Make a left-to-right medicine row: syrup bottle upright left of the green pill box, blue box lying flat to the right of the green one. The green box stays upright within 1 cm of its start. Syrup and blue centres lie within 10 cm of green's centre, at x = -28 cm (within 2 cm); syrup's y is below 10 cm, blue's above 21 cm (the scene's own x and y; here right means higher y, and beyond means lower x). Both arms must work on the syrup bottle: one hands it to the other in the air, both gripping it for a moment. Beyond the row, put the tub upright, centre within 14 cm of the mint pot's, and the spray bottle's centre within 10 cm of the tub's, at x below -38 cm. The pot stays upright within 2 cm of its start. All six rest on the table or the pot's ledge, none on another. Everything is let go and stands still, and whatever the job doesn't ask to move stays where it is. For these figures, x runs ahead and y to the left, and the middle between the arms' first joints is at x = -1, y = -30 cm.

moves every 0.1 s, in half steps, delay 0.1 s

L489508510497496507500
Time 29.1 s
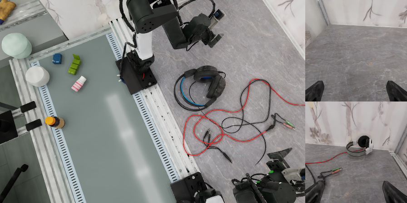C576 R626682243584515553554498416097 L570700388578541547551499414096

L480516520492494514500
L455510548486484522500
L440492572484476526500
L415466589480468526500
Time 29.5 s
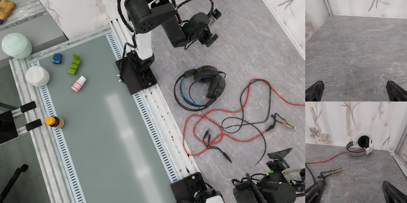C576 R626682243584515553554498416097 L565703392571551549556500417096

L395462589476466529500
L368468570468464532500
L354472549463464534500
L346470517459466532500
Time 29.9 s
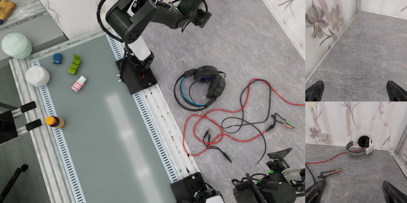C576 R626682243584515553554498416097 L549694410554561558574499432096

L340466495458466530500
R495502511499496502500 L341464464457468527500
R489502524499494502500 L339462444455468524500
R475500557498484504500 L347462417454468519500
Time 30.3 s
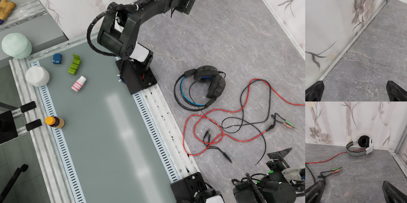C576 R625682244583516553554498416097 L525686414534575557587497451096

R463492584499476502500 L353462397454468515500
R445484609501466503500 L368464374456470511500
R438470624503462499500 L379464359455470508500
R427460630503460497500 L393468361459468504500
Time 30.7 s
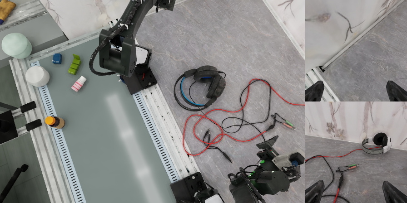C576 R617685258572520566568499427097 L502676404519585549596495471096

R419456628505460498500 L402472367462464501500
R409458617504460500500 L406484391470456500500
R401458609504460500500 L410490412477448498500
R392458601504462500500 L408496437486440498500
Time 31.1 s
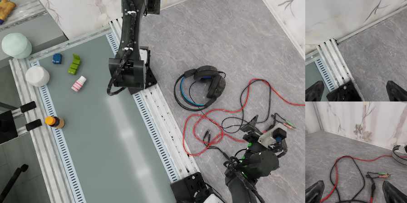C576 R601682279552521583585499447097 L485670389508590543600492498096

R383456595504462502500 L407498454490434498500
R376454583504462502500 L408498457495432498500
R373452575504462502500 L413496455498432499500
R367454563504462502500 L416494447498434499500
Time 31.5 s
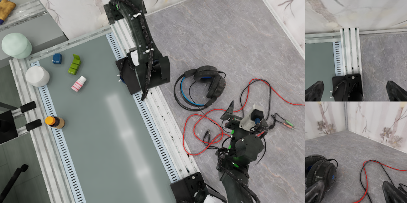C576 R579679294529522593596499471097 L468671383492592539592492538096

R361456556504462502500 L420492445500434500500
R356454543505464502500 L408486450498436499500
R356452534508464501500 L399480462498440499500
R354454523510466502500 L376476478497448497500
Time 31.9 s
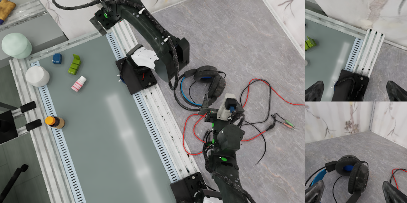C576 R554676303505524597600500495097 L452670375478593531569492572096

R356456515510466502500 L359476492498454499500
R354468503509468504500 L345480495500460500500
R353480496507468503500 L338486491499462502500
R353490485505468504493 L337498473499462502500
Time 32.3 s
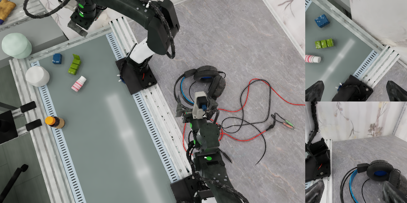C576 R527675303482524595598500518097 L429670373477595520545492589096

R355492477506468505493 L339504463499464502500
R360484466510470507494 L346518447499464502500
R361482458512470508500 L353528437500466500500
R365484444511470509500 L363538424500466500500
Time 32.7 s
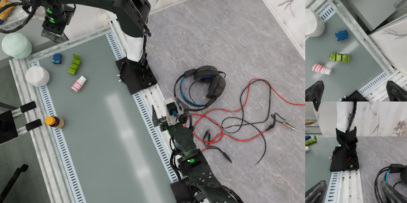C576 R502680296462527588592499540089 L402674367477596514524492597096

R369488435509470509500 L369544416498466499500
R377492423508470508494 L381552408498468499500
R382498415506470507494 L391558401498470499500
R400498419505474509495 L410558403498472499500
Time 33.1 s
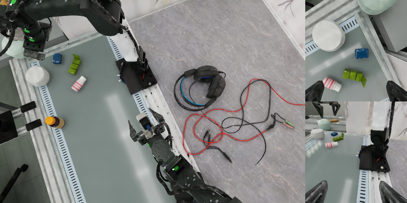C576 R479682283444527578581499559085 L381684353478597509506492600096

R414500422503476508500 L422554409498474499500
R442498444503484508500 L449538433498482499500
R461494461504490506500 L464524453498488499500
R481490483503496508500 L483508475498492499500
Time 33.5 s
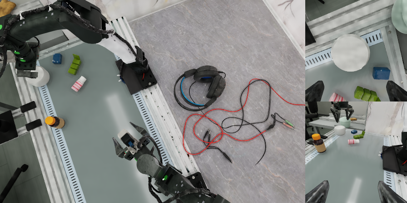C576 R465685270432528568570499571081 L370694339479598506493492599096

R493488497503500508500 L490498487
R497486503503502508500 L497496492
R499488502501502507500 L499496493
R499488502502502505500 L498496495
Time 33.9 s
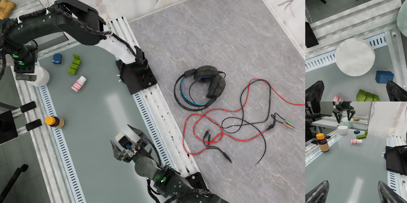C576 R463685268431527567569499572081 L368695337479598506491492599096

R499486502502502505500 L500498496
R499488502502502505500 L503502497
R497488501 L507504499
R497490501 L506504501
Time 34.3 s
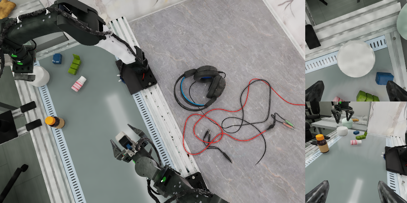C576 R463685269431526568570499572081 L367694337478597505490493599096

R498494499 L506502501
R498496499
hold
hold
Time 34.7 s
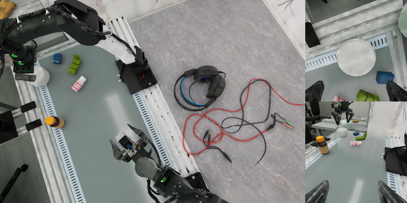C576 R463684269431525568570500571081 L368695337479598505490493599096

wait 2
L494506499
L487514501500500504500
L478532499
L471546500
L473562501
L476570500
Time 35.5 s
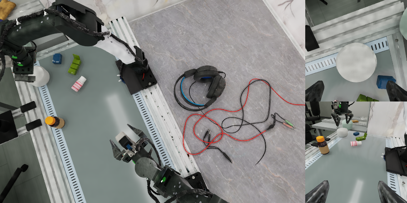C576 R463684269431525568570500571081 L366698336478597504490493599096

L480566500
L480558500
L483548499
L486544498499500502500
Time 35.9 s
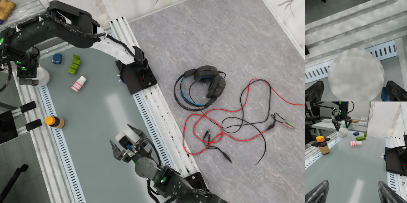C576 R463684269431525568570500571081 L364707336479598505490493599096

L489536500
L496530500
L498520499
L500514500
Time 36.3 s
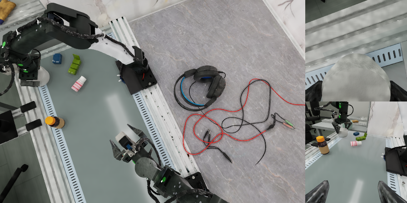C576 R463684269431525568570500571081 L362711336479598504490493599096

L500512500
L502512501
L503514499
L503514499
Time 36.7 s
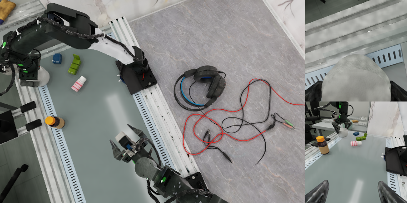C576 R463684269431525568570500571081 L362711336478598504490493599096

L503510499
L500504500
hold
hold
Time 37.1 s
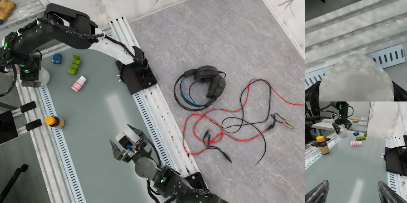C576 R463684269431525568570500571081 L362713336478598504490493599096

hold
hold
L500500500501500498481
L502500501501500498481
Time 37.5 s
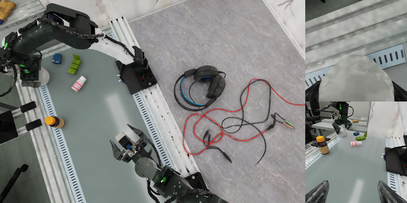C576 R463684269431525568570500571081 L362713336478597504490493599094

L500500500501500498488
L502500501501500498488
L502500501501500498488
L505494502
L510486502501500494490
L510464502501500494490
L508442501
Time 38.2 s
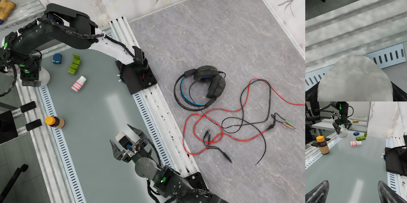C576 R463684269431525568570500571081 L363712336480598504489493599091

L498428514500498500490
L494424528
L488444561500496504490
L483466589499498506490
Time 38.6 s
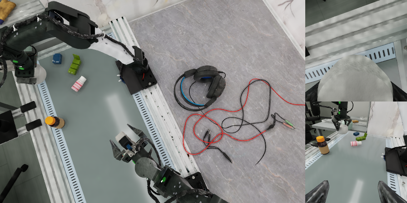C576 R463684269431525568570500571081 L362705338480598504488493599091

L484500596499498506490
L482522590499498506490
L484538556499498506490
L488548527
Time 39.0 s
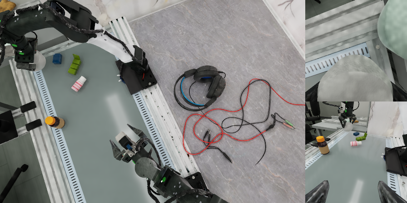C576 R463684269431525568570500571081 L360705353480598505491493599091

L492542508500496504490
L491530500500498504490
L490514498
L494506499498498504490
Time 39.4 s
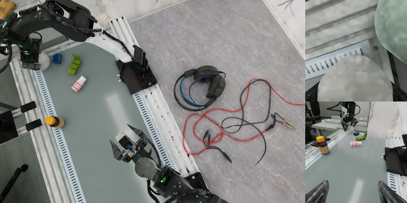C576 R463684269431525568570500571081 L360712356481598505490493599091

L496502500
L496502498
L495502496
L497502497
L497502497
L497502497
L497502497
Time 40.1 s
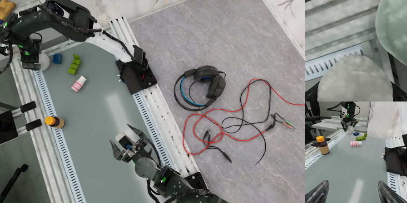C576 R463684269431525568570500571081 L360713356480598504490493599091

hold
hold
hold
hold
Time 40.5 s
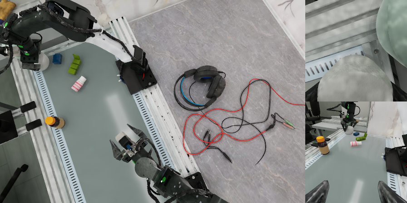C576 R463684269431525568570500571081 L359713356479598504489494599091

L503502499500500500514
L503500499500500500507
L503500499500500500505
L497494501
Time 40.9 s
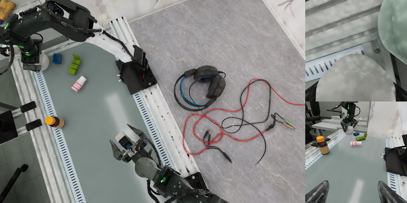C576 R463684269431525568570500571081 L360714355480598504489494599096

L497492503
L497492503
L501486503
L504482500501500498500
L511466500
L517450501
L519424502
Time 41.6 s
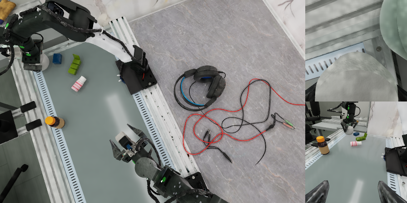C576 R463684269431525568570500571081 L361714355481598503489494599096

L519398502
L514378504501502507500
L512374508501502512500
L523398512501504513496
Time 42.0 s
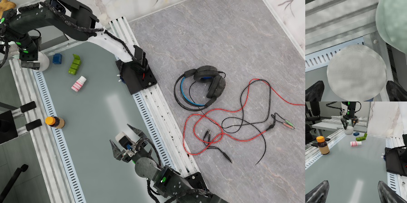C576 R463684269431525568570500571081 L363705355482598503489494599096

L538426517502506516500
L564466524500508515487
L579494529501510518489
L575510529501510518487
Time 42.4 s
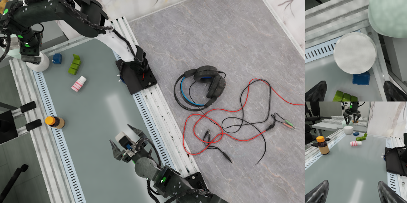C576 R463684269431525568570500571081 L371698357478597504491494599085

L560510527502510521492
L534500522502508521495
L521494516502506516500
L501484512500504515500
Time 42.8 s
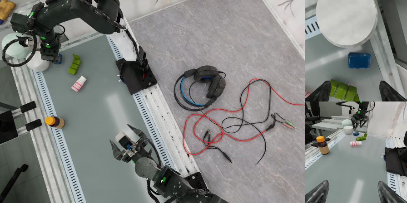C576 R463684269431525568570500571081 L385704360477597505496494600075

L494480508501502513500
L490478507501502512500
L493478506500502509500
L495480506501502507500
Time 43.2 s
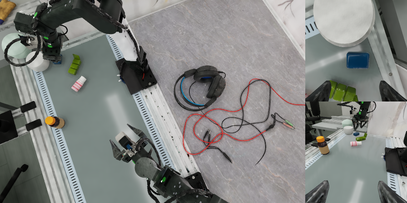C576 R463684269431525568570500571081 L385704360474596505497494600075

L498480505501502507500
L498482505501502507500
L498488504
L499496502
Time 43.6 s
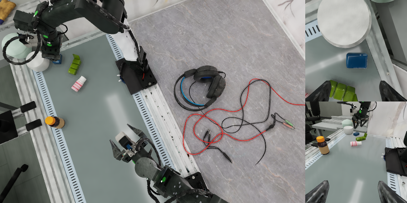C576 R463684269431525568570500571081 L384702361471595505497493600075

hold
L502504501
L502504501
L502504501
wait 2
L493510501
L488516503501500503500
L481536504
L477554503
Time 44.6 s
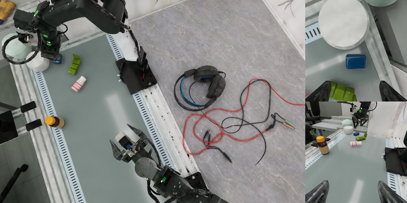C576 R463684269431525568570500571081 L384701361469595506498493600075

L475572502
L475578502
L476568500
L478556499
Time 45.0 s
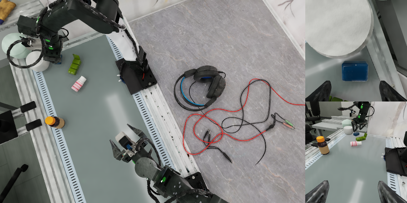C576 R463684269431525568570500571081 L381711362470595506498493600075

L484540497500498500500
L488532497
L494526495
L496520494
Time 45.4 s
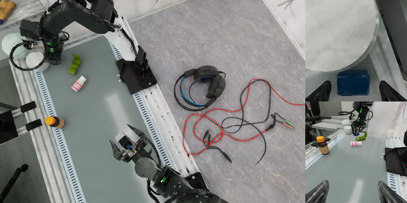C576 R463684269431525568570500571081 L379715362469595506498493600075

L501518494
L501518494
L502518495499498493500
L502518495499498493500
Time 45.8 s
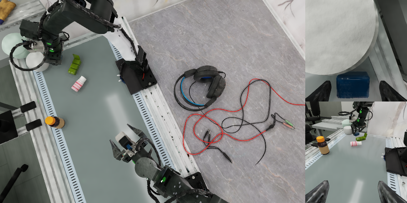C576 R463684269431525568570500571081 L379716362468595506498493600075

L501514494
L499504497
L496496498
L496494498
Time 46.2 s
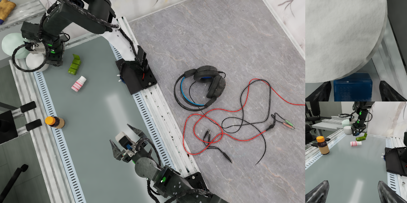C576 R463684269431525568570500571081 L380719362471596505498494600075

L496496498
hold
hold
hold
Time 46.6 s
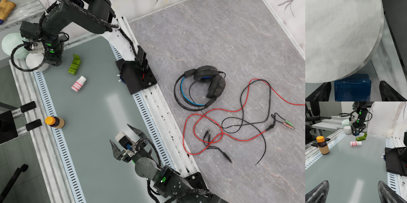C576 R463684269431525568570500571081 L379718362471595506497493600075

hold
hold
L500498500499500502462
L500500500499500502462
